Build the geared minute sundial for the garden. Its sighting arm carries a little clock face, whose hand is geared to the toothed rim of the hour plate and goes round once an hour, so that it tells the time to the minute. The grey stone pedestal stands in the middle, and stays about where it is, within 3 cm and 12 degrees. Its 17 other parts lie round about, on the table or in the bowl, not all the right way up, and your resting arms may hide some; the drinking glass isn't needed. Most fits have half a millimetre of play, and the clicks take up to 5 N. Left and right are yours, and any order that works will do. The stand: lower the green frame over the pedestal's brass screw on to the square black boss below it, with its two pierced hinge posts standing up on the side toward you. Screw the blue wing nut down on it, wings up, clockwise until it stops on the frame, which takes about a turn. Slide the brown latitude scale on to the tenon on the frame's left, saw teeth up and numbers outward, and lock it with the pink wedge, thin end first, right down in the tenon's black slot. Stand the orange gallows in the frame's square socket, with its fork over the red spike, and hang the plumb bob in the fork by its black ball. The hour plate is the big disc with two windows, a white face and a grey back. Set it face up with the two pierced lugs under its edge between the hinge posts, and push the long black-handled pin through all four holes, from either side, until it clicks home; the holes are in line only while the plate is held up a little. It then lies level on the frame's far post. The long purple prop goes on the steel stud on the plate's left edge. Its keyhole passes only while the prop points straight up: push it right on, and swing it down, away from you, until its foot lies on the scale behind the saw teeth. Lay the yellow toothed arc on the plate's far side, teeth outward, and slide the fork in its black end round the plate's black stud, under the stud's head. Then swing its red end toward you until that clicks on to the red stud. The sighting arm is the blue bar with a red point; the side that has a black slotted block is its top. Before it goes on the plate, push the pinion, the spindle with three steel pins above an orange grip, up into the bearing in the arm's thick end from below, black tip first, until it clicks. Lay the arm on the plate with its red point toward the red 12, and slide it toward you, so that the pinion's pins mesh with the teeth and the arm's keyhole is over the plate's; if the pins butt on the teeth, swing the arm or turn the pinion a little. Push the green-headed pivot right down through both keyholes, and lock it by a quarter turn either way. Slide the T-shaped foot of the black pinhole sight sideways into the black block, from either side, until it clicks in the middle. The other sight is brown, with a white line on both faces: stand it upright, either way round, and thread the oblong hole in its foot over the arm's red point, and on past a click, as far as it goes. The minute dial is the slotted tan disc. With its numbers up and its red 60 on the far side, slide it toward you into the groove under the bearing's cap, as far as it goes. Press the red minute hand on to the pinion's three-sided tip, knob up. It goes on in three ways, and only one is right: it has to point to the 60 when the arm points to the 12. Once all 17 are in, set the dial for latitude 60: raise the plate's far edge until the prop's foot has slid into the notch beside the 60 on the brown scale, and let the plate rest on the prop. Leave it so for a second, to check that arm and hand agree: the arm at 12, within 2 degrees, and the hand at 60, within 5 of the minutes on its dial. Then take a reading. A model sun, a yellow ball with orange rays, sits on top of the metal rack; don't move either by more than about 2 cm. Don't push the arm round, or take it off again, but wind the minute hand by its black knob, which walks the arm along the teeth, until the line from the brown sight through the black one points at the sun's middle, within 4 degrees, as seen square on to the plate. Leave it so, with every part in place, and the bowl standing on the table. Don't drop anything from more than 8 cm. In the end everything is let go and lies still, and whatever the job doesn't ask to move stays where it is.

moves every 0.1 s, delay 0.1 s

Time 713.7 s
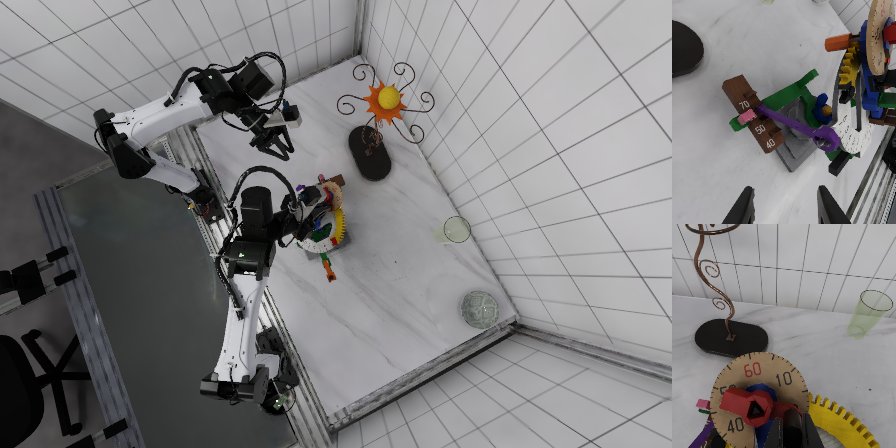C580 R496673292576547545554495416012 L468688332561560449477452416038

R513492501
R513491504500502499490
R513489507501503498490
R513489510502503498490
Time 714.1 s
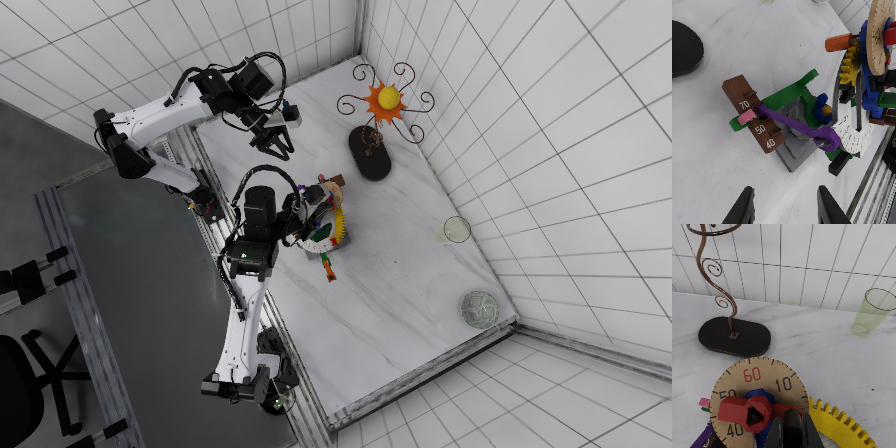C580 R497673293574549546555496417012 L468688332561560449477452416038

R511489513502502498490
R509489515502502498490
R507490517503501499490
R504492519503500499490
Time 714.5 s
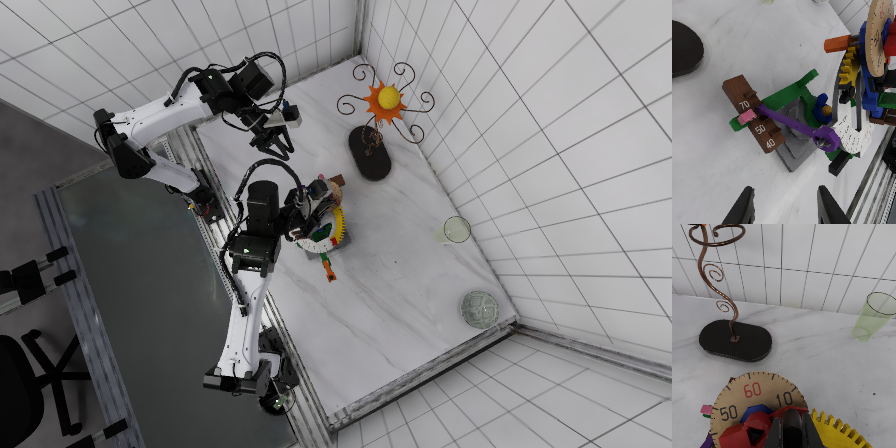C580 R499671296574549546555496417012 L468688332561560449477452416038

R501493520503500500490
R495494522504499500490
R490495524505499500490
R488497523504499500490
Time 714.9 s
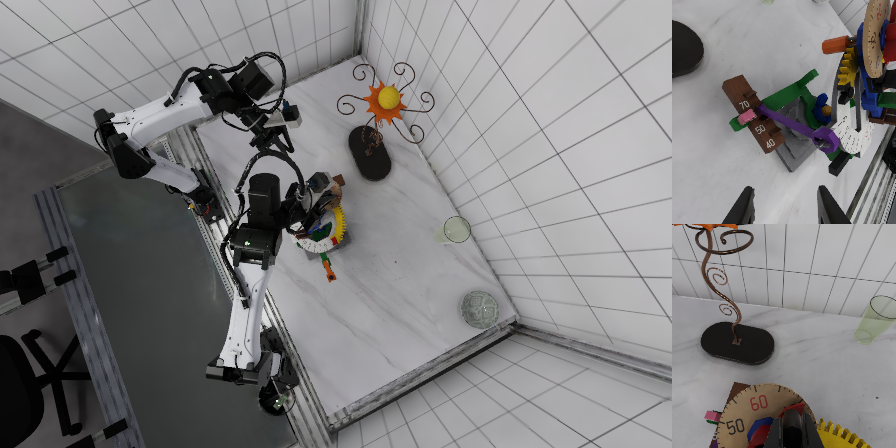C580 R499671299574549546555495417012 L468688332561560449477452416038

R488499523503500501490
R488503521
R488510518500500501490
R491514515
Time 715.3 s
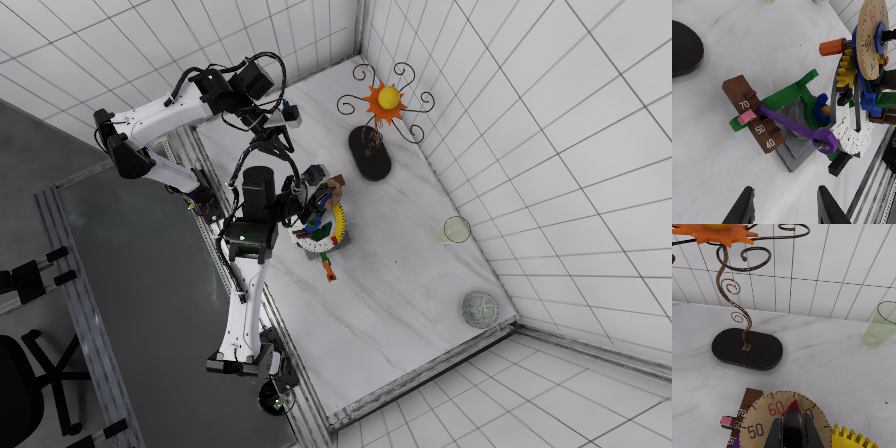C580 R497668302574547548555497417012 L468688332561560449477452416038

R490516515498500501490
R488516516
R488515515498500501490
R487516514
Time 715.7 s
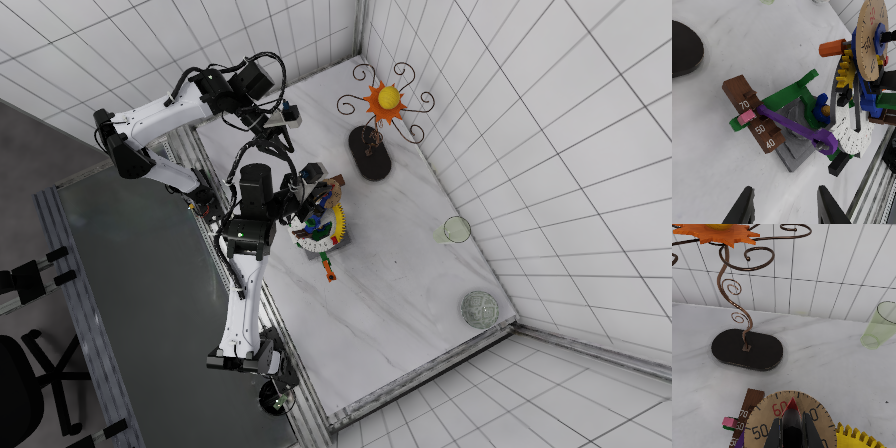C580 R496668303575547547554496416012 L468688332561560449477452416038

R487517514
R488516513
R490516513498499502490
R491516513497499502490
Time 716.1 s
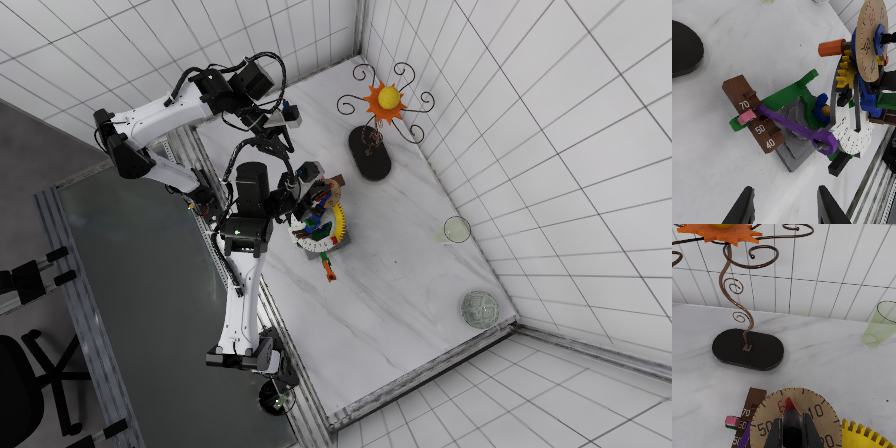C580 R495668304575547546554496416012 L468688332561560449477452416038

R491516513497499502490
R491516512498499502490
R491516511
R491516511
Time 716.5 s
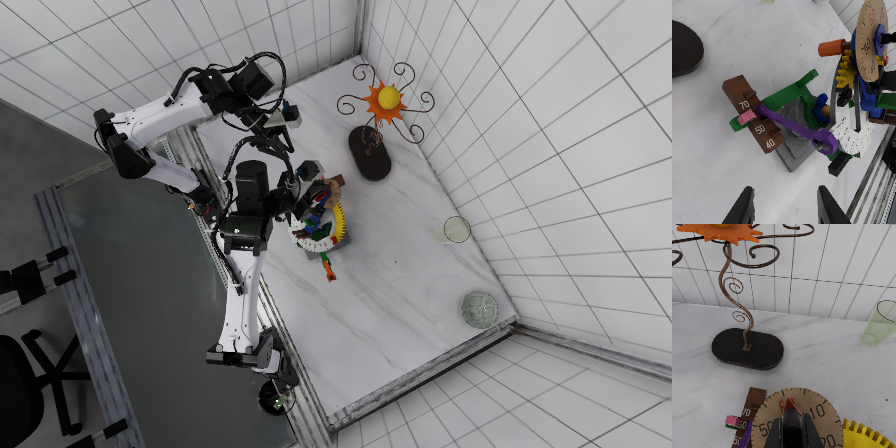C580 R495668304576547546553496416012 L468688332561560449477452416038

R492516511498499502490
R491516511498498502490
R491516511498498502490
R491516511498498502490
R491516511498498502490
R491516511498498502490
R492516511498499502490
R495514509
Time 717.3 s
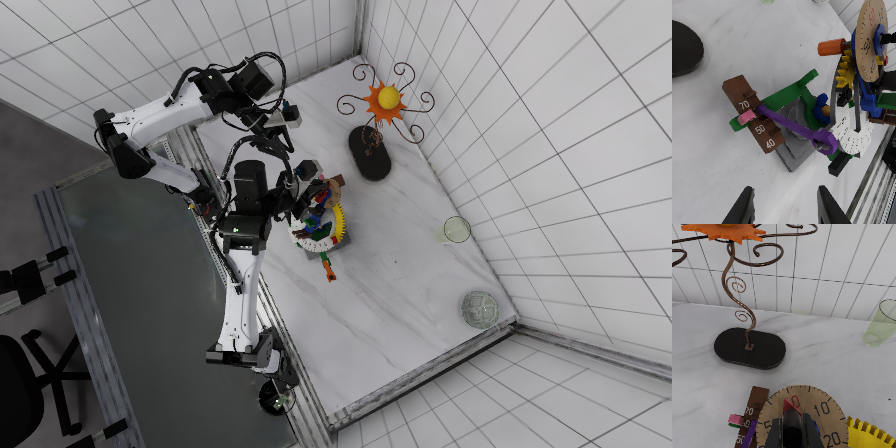C580 R493669305575547547554497416012 L468688332561560449477452416038

R499513505497500501490
R501510502
R502509502
R502509502
